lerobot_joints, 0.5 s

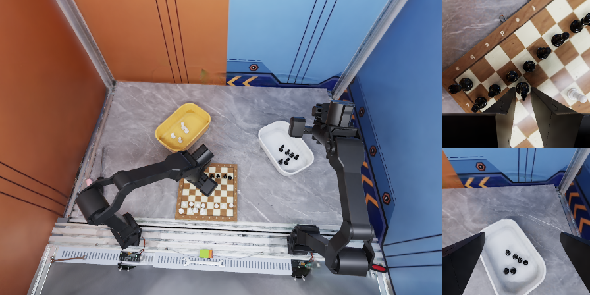R joints -1 71 75 -45 0 1, 355 -316 286, 76 -2 -65, -4 -100 -1, 86. L joints -47 93 55 -38 -2 -9, 228 74 45, 21 -16 -97, -60 -80 0, 17. Camera -105 -19 940, 47 1 -88, 5 -100 1
{"right_j1.pos": -1.2, "right_j2.pos": 70.6, "right_j3.pos": 74.9, "right_j4.pos": -44.8, "right_j5.pos": 0.3, "right_j6.pos": 0.6, "right_grip.pos": 100, "left_j1.pos": -46.8, "left_j2.pos": 92.9, "left_j3.pos": 55.4, "left_j4.pos": -37.5, "left_j5.pos": -2.2, "left_j6.pos": -9.2, "left_grip.pos": 20}

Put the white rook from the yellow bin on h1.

{"right_j1.pos": -1.2, "right_j2.pos": 70.6, "right_j3.pos": 74.9, "right_j4.pos": -44.8, "right_j5.pos": 0.3, "right_j6.pos": 0.6, "right_grip.pos": 100, "left_j1.pos": -46.4, "left_j2.pos": 90.7, "left_j3.pos": 59.0, "left_j4.pos": -43.3, "left_j5.pos": -2.1, "left_j6.pos": -9.4, "left_grip.pos": 19}
